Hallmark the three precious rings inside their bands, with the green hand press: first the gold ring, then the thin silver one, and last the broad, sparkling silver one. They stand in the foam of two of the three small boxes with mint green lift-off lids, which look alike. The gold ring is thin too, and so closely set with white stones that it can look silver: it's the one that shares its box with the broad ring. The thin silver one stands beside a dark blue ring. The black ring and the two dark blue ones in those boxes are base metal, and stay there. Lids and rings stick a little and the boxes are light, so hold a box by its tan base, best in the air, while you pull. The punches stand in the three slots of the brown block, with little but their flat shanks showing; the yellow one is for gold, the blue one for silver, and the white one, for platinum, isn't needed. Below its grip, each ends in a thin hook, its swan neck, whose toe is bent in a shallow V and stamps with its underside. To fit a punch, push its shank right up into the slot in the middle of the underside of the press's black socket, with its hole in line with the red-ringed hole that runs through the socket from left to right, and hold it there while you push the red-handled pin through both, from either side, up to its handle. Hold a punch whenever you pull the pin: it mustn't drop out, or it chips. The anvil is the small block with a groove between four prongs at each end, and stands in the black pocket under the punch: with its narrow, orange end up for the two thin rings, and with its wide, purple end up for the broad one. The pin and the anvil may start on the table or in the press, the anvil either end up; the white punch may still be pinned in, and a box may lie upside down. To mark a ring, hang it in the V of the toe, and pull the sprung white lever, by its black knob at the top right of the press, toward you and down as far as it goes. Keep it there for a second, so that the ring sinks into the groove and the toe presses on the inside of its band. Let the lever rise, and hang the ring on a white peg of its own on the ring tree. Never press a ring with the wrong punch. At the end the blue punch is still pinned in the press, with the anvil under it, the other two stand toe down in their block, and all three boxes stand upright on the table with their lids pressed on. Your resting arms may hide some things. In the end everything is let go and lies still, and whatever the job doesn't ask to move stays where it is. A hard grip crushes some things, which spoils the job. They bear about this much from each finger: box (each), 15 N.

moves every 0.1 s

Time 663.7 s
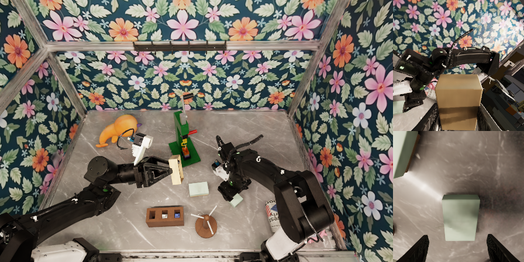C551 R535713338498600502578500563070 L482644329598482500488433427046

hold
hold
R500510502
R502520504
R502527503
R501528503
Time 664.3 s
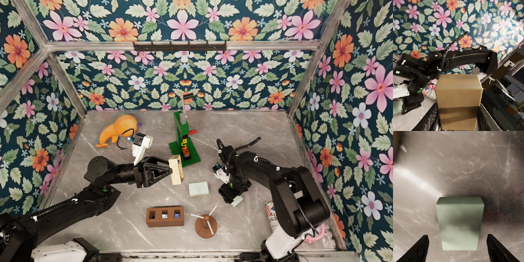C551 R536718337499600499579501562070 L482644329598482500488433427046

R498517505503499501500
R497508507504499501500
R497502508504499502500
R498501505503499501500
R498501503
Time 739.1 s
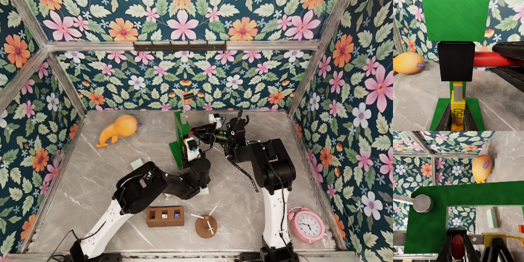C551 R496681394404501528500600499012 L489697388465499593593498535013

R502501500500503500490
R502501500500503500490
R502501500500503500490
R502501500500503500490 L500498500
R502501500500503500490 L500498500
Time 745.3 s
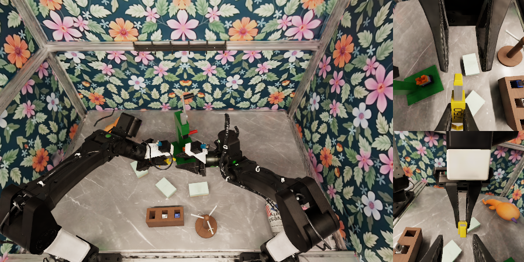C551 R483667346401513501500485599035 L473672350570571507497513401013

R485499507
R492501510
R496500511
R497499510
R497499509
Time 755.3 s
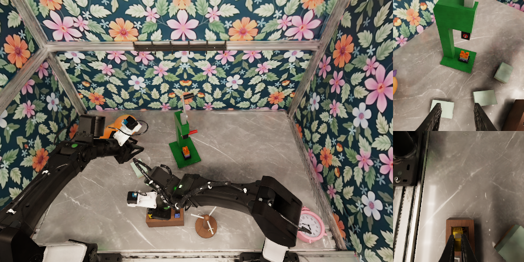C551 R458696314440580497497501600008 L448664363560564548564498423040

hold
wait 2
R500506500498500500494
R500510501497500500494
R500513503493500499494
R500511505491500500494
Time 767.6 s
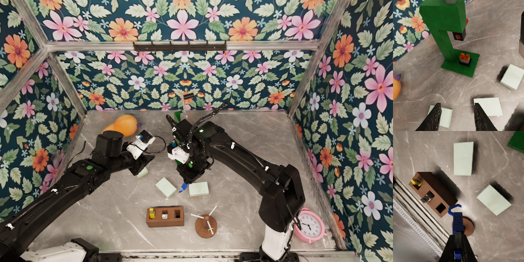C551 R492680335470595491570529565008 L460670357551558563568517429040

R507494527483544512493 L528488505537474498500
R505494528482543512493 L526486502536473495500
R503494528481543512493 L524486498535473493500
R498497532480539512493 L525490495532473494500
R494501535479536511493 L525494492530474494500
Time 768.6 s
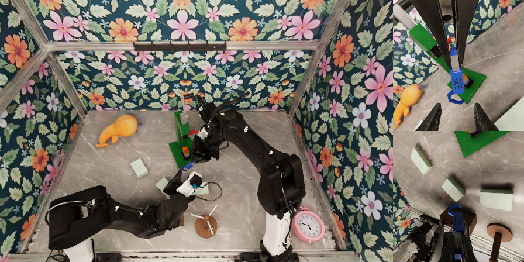C551 R496679355448585492585551488008 L490689347521517596578556473040

R492501507498502502493 L503484504509489493500
R493502507 L497486501506492494500
R493502507 L498491500504495496500
R495503506 L499494499503496498500
R497503503 L500496499502497499500
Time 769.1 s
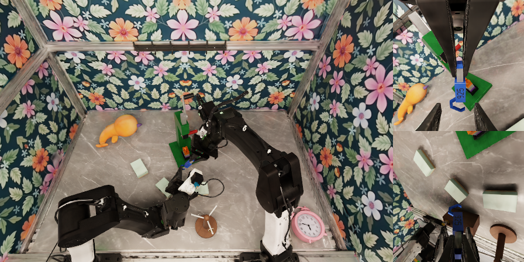C551 R495679357447584492584552485008 L491685348514508599583553483040

R498502502 L501498499
hold
hold
hold
hold
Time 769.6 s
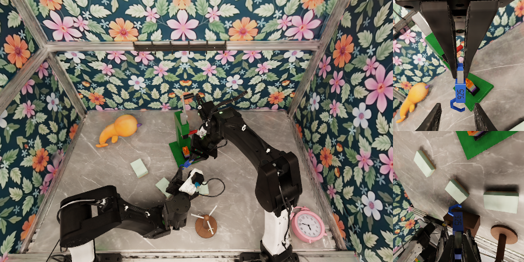C551 R494679357446584492584552485008 L491685348512507599584553486040

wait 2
L503502507499501499500
L505503515499502498500
L505504521
L504505524
L502503518
L502501510
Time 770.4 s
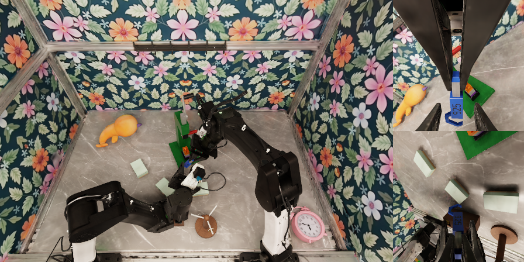C551 R494679357446584492584552485008 L492686354512508599584552485040

L502499504
L501499503
L500499503
L500500503
L500499503
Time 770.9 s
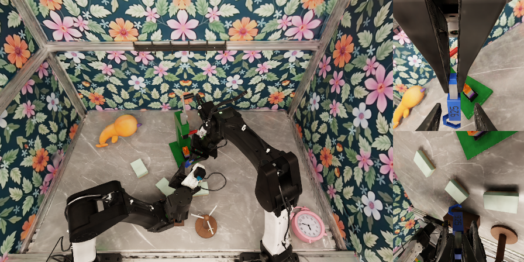C551 R494679357446584492584552485008 L493686354514508599584552484040

L499499503
hold
hold
hold
L500499499500499500460
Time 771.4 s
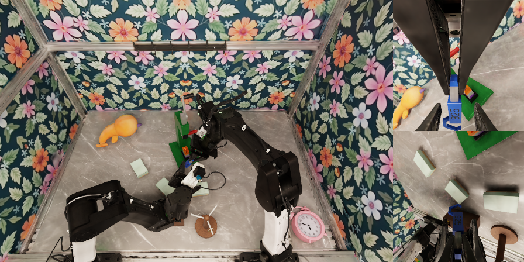C551 R494679357446584492584552485008 L493686355515508599584552483030

L500499499500499500460
L500500499500500500482
L501500499500500500488
L501500499500500500488
L501500499500500500488
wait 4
R500499500501500501528
R500499500501500501528
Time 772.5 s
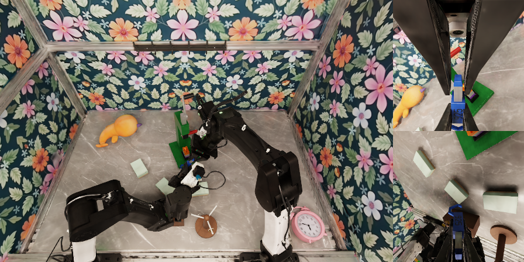C551 R494679358446584492584552485024 L492686355514508599585551484013

R500500500500500500521
R501500498
R502501497
R502501498
R509490498
R516479499
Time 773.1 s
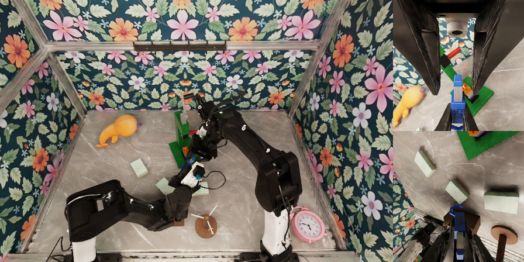C551 R495678358446584492584553485034 L492686355514508599585551484013

R517469510503500504500 L497500513500495495490
R517466520506501509500 L494499525500490490490
R515476533509505516500 L488507540500480483490
R512484542511507522500 L478517549499471479490
R509494553513509527500 L484524546502468476490
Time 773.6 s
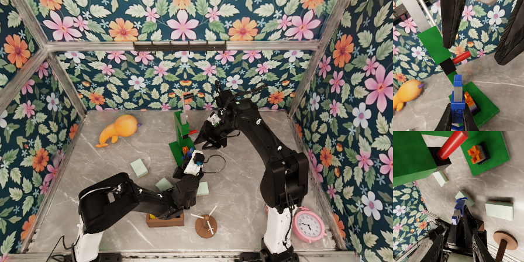C551 R502671369434575503574565482034 L493686368498506600593536500013

R507498560515510531500 L492525539505469476490
R501496559516509532500 L498520526508474476490
R497494557517507532500 L497514516510478477490
R493494550516504530500 L492512509510483481490
R492499543514502528500 L490514507510486483490
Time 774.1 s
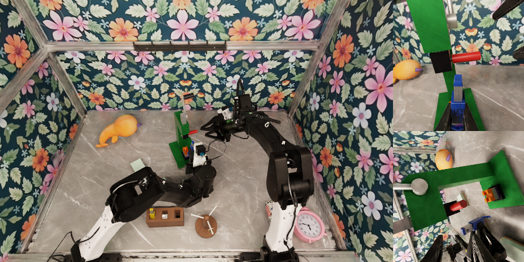C551 R507674389415547522545588484034 L496693378474501597596510526013

R493501533512501525500 L486514508507489488490
R494499525511501523500 L484512511505491491490
R496494518511501521500 L485505509503493494490
R498491514511501520500 L489502507503495495490
R499491508510501518500 L492503503502497497490
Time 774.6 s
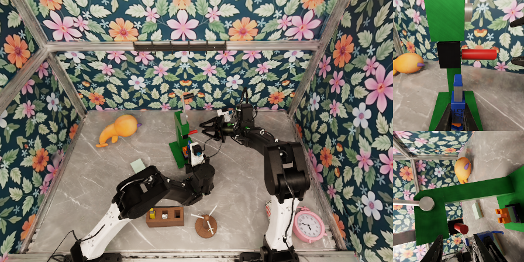C551 R505678395407523527521597490034 L494695381468499595595500532013

R499493504510501517500 L494504501501498498490
R499493499510502515500 L494506500
R498493496511503515500 L494506500
R496499492508502512500 L494506500
R495506490506502511500 L495506500
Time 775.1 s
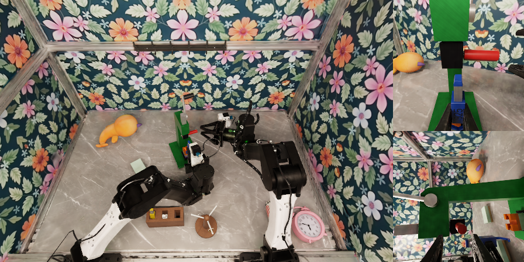C551 R505680394405507530506600495035 L493695381467499594594499533013

R496504493504502507500 L496504500
R496500496504501505500 L497503500
R497495499504501503500 L499502499
R498495500504502502500 L499502499
R498499500503502501500
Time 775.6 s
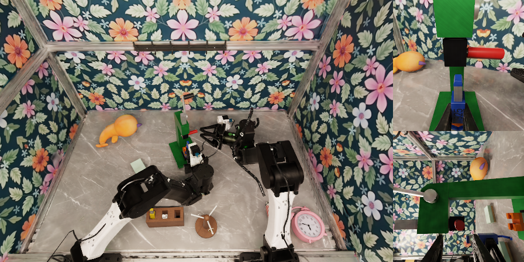C551 R505681392405501530500600497035 L492696381466499594594499534013

R498500500502501501500
hold
R499502500
R500504501
R500503500
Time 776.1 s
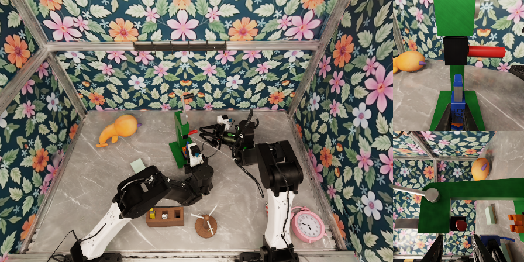C551 R504680392405500531499600499035 L492697381466499594594499534013

R500502501
hold
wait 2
R492500502 L499500502
R484501505 L498500504500499499490
R478500507 L496501506
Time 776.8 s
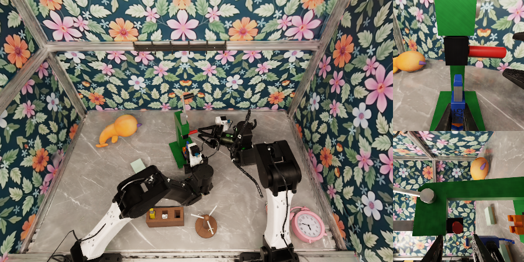C551 R501682392405501531500600497035 L492697381466499594594498534013

R477497510 L496501508
R487494510 L497501507
R496493509 L500501504
R501495507 L502501503
R502495507 L503501502
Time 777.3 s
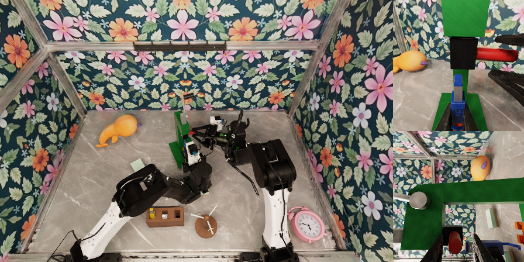C551 R496682393405501530500600497035 L490697383464499593593497536013

R502495506 L503501502
R501495506 L503501502
R501495505 L503500502
R501497503 L503499501
L503498501
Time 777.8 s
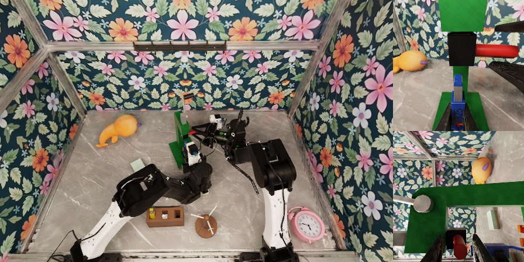C551 R496681394405500531500600498035 L490697383464500593593499536013

L503497501
L502498501
L501499501
hold
R500499500501500500493
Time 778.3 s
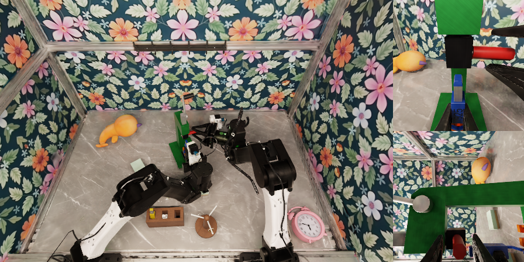C551 R496681394405501531500600497035 L491697383465500594594498535013

R500500500501500500493
R500500500501500500486
R500499500501500500486
R500499500501500500486
R500500500501500500490
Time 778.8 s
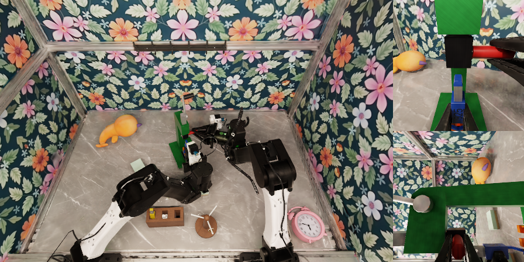C551 R496681394405501531500600498013 L491697383465500594594498535013

R500500500500500500492
R500500500500500500492
R500500500500500500495
R500500500500500500495
hold
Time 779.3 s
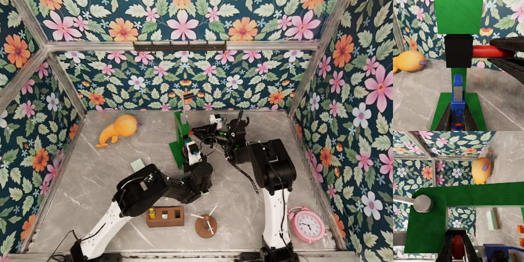C551 R496681394405500531500600498012 L491697383465500594594498535013

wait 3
R505500502 L499499502
R509500503 L498499505
R512500505 L497499507
R514500505 L497500507
R510500503 L498501505
R508500503 L500501504
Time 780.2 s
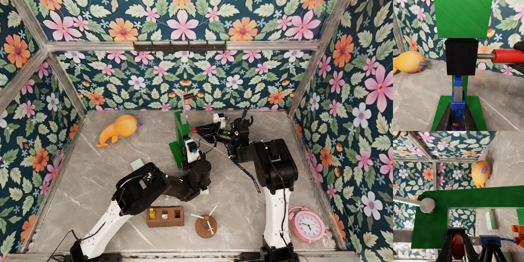C551 R500681396405500532500600499012 L489697386464499593593498536013

R507500502 L500501504
R508501502 L500500505
R506501502 L498500506
R504501501 L498501507
L499501505
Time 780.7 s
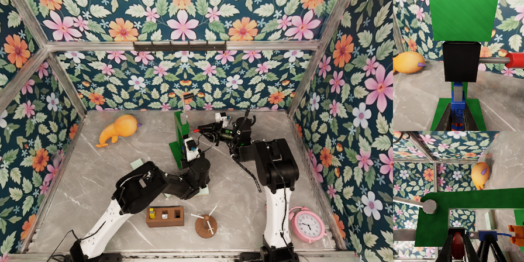C551 R502681397405500532500600499012 L488697388464499593593497536013

L500501503
hold
hold
hold
hold
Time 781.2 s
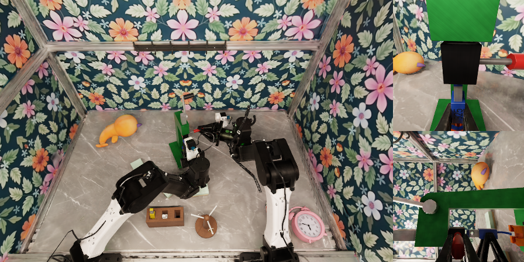C551 R502681397405500531500600499012 L488697388464499593593497536013

hold
hold
hold
hold
L501499499
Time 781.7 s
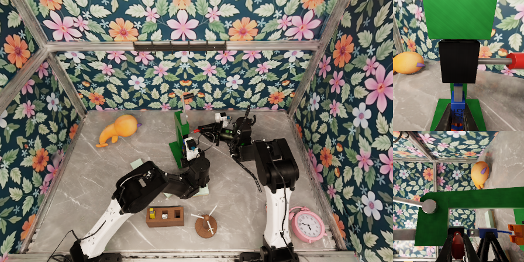C551 R503681397405500531500600499012 L489697388465500594593498535013

L501497498
L501497498
L501497498
L501496498
L501496498
L501496499
L501496499
L501496499
L500496499
L500496500
L500496500
L500497500
L500497500
L500497500
L500497500
L500497500
L500497500
L500497500
L500497500
L500497500
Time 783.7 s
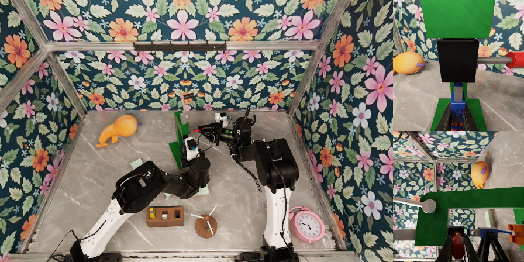C551 R503681397405500531500600498012 L489697388465500593593498535013

L500498500
hold
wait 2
L500497500
L500494500
L500489500
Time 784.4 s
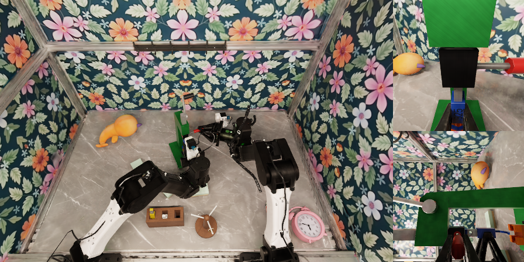C551 R503681397405500531500600498012 L489696388465499593593498535013

L500486500
L500484500
L500479500
L500481500
L500487500
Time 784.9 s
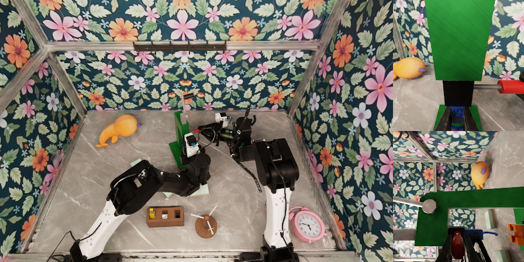C551 R503681397405500531500600498012 L489690388464499593593497536013

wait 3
R495500498
R491499496
R488500495
R486500494
R483500493
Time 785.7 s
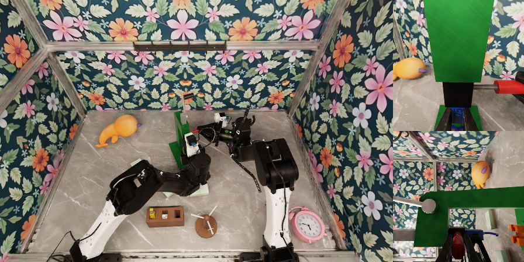C551 R501681396405500530500600499012 L489690388464499593593498536013

R482500492
R487500494
R491501496
R493501496500503500490
R493501496500504500490
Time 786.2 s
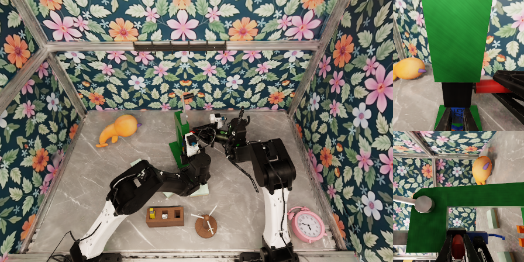C551 R497681395404500529500600499012 L489690388465500594593498535013

R496501498500504500490
R499501499500503500490
R501501500499503500490
R501501500499503500490
R501501500499503500490
R501501500499503500490
R501501500499503500524 L500501500501500500528
R501501500499503500524 L500501500501500500528
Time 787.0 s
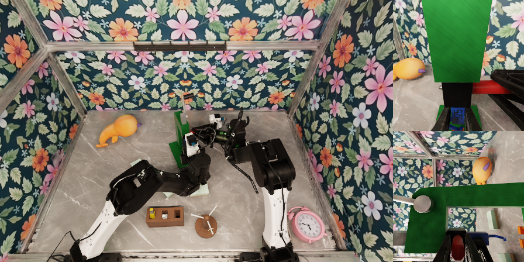C551 R496681395405500531499600499026 L489689388465499594594498535028

R500500500499502499518 L500501500501500500522
R499497498 L500502500
R498495497 L499504500
R498494497 L500504500
R498493497 L500505500
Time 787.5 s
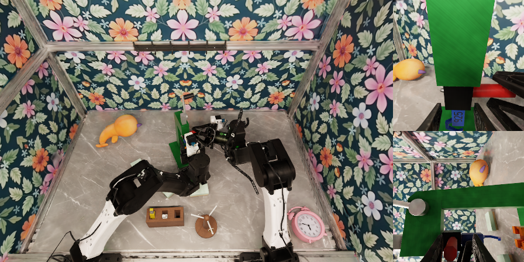C551 R497683395406501533500600496035 L489688388465498594594497535039

R499493497503499500500 L500505500
R511494493503499500500 L504505490
R523497489 L508505480
R528504486504498497500 L509506476499502501500
R530507487507498495500 L510505475499504500500
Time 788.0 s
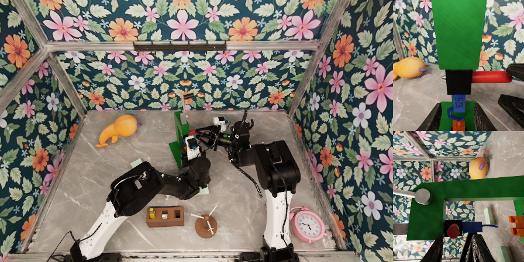C551 R502682391405502532502600498035 L490691384467499594594500533039

R519515482511495490500 L503509479496510500500
R507523475513493485500 L495510484495514499500
R501528470515491481500 L477509486489518499500
R499530468517490479500 L465510487485520499500
R498531467518489477500 L449505494482519497500
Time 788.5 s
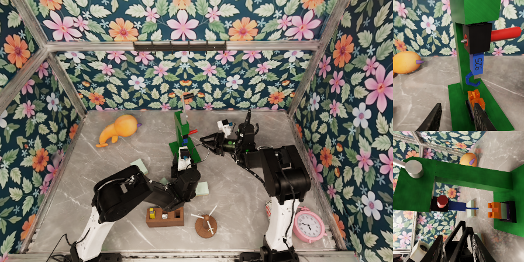C551 R505687384405513529518597515035 L484698376483509598598509516039

R499533466518488475500 L442500502481518494500
R500535464518486472500 L439493506483515491500
R502536463517485470500 L439489506484513490500
R503535462518482468500 L450489503488510490500
R504532462519480466500 L459491501491507492500
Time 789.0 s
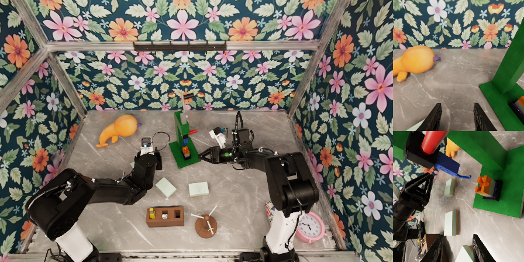C551 R504696369410541518544577546035 L451691378497528596600502503039

R505527465520476466500 L482500498493506495500
R506523466520474465500 L496506497495505497500
R508522468519473465500 L504507497496504498500
R509522469517472465500 L502505498498502499500
R511521472515472466500 L500502499
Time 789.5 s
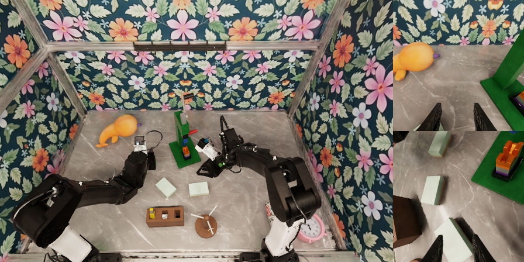C551 R503703356430571506548540578035 L449691378503533594600499497039

R512519476513472466500
R513517479511472466500
R513515481510472465500
R513515483508472464500
R513518484505472463500
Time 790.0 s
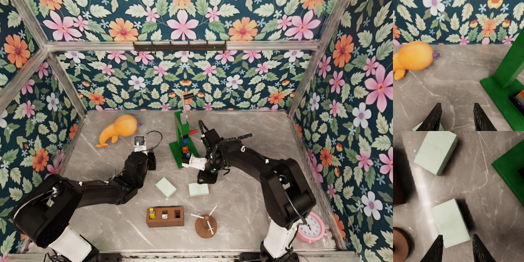C551 R503705350457590503526510596035 L449691378503533594600499497039

R509520486503473463500
R506520488501475464500
R504517489500480471500
R503514491499485477500
R508512494497492484500
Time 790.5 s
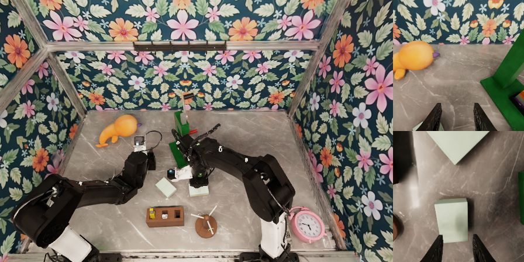C551 R500708346490599504493495600035 L448691378503533594600498497039

R510512496496497488500
R510511497495500492500
R508511496495501494500
R506511496495501495500
R505511496495501495500
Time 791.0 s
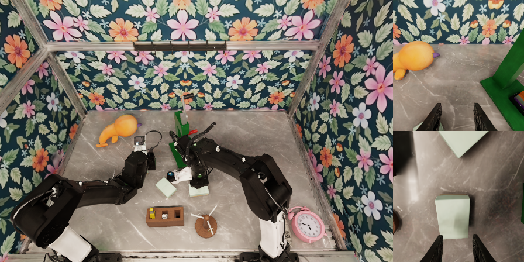C551 R501709346496600504490496599035 L448691378503533594600498497039

R504509497495501496500
R503505498497501497500
R502501499
hold
hold
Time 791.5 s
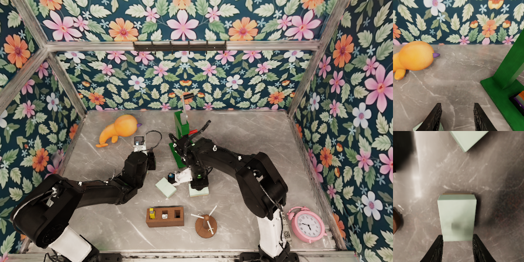C551 R502711345499600500490500600035 L448691378503533594600498497039

hold
hold
R499499501500501501535
R499500500500500501535
R499500500500500501519
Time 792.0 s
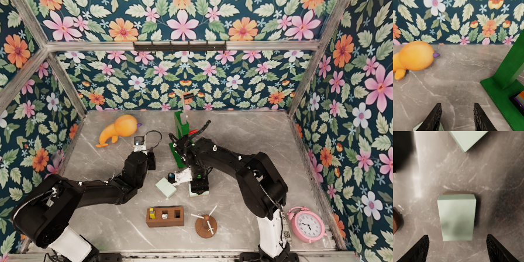C551 R502711345499600500491500600069 L448691378503533594600498497039

hold
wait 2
R498509500500499501500
R498519499500497501500
R499527498
R502533495
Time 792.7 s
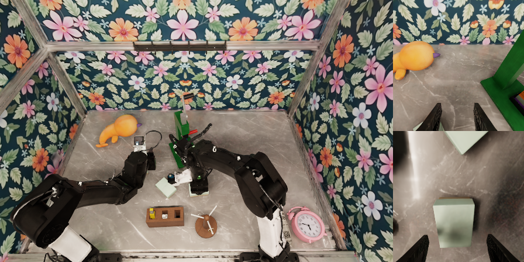C551 R501713346498600502490498600070 L448691378503533594600498498039

R502526496
R501516498
R500508499
R500506497
R501506496
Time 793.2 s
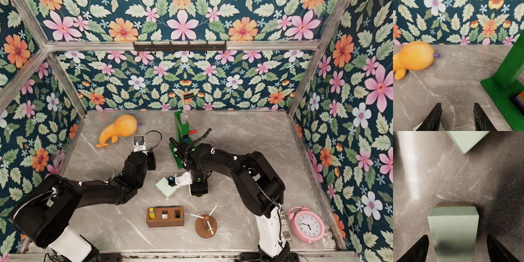C551 R501718346498600502490498599070 L448691378503533594600498498039

R502507495
R503506496
R503505496
R501503498
R500502498
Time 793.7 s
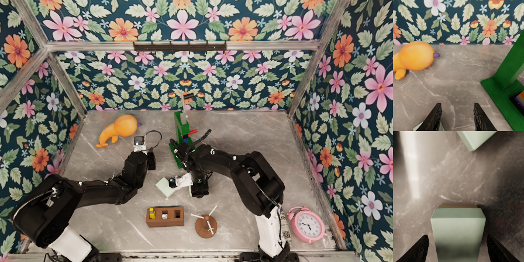C551 R502719345498600501488499599070 L448691378503533594600498498039

hold
hold
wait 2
R500500500500501499495
R500500500500501499495
R500500500500501499495
